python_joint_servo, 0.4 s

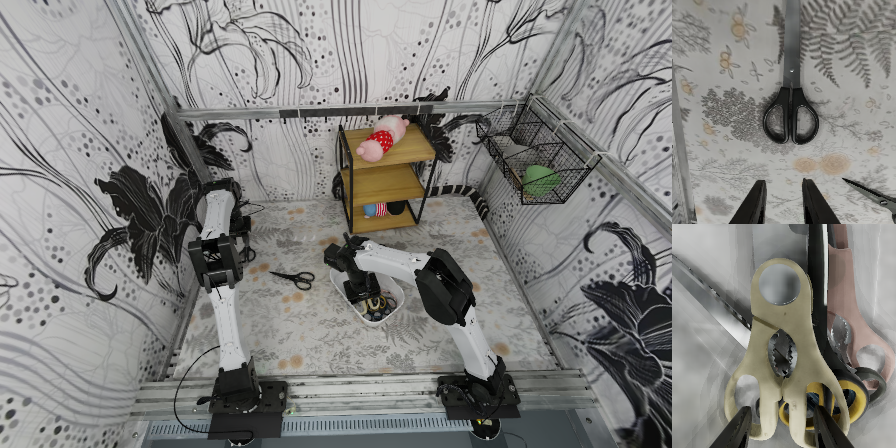R joints 49 127 100 -76 3 39, 246 -28 51, -9 -20 -98, 20 -96 18, 45. L joints 10 143 140 -88 -5 -2, 464 404 102, -1 10 -100, 20 -97 -10, 24. Camera -128 55 874, 65 0 -76, -2 -100 -3
right.servo_j([0.864, 2.209, 1.747, -1.328, 0.050, 0.686])
right.gripper.move(0.045)
left.servo_j([0.178, 2.495, 2.443, -1.531, -0.083, -0.032])
left.gripper.move(0.024)

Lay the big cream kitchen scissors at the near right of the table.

right.servo_j([0.858, 2.240, 1.749, -1.332, 0.054, 0.680])
left.gripper.move(0.023)
